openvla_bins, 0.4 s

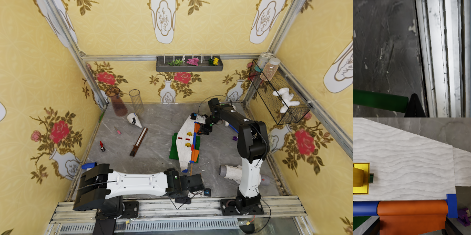R 146 71 920, -50 47 73, 18 -76 62, 70. L 51 359 688, 27 53 80, -11 84 -52, 0. Camera 849, 0 -64 -77

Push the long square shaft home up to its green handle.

128 128 128 128 128 128 181 128 128 128 127 129 128 0
